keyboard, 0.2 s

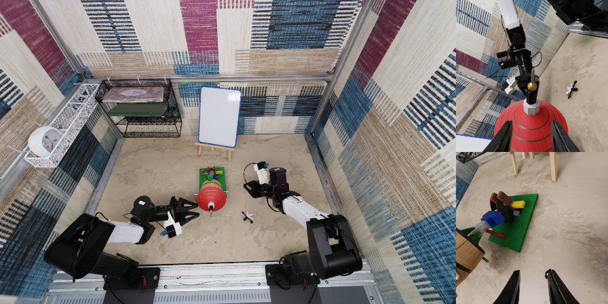R 85 805 447, -63 57 53, 78 51 37, 26. L -132 738 305, 100 -1 8, 4 89 -46, 41. Camera 902, -1 78 62, 100 1 0

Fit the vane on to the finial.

R> d5 f3 s12 k6 e5 l2 x1
